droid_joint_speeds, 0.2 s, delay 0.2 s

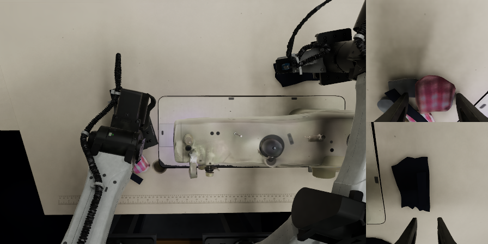R joints -17 137 127 -72 -2 -117, 478 -308 86, 15 -1 -99, 97 18 14, 27. L joints -12 106 62 -48 -3 -28, 298 113 15, -2 5 -100, 29 -96 -6, 61. Camera 371 4 741, -6 -2 -100, 0 -100 2

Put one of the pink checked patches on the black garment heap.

[-0.01, 0.01, 0.04, -0.01, -0.04, -0.01, 0.72, 0.00, 0.01, 0.01, -0.01, -0.01, 0.00, 0.45]
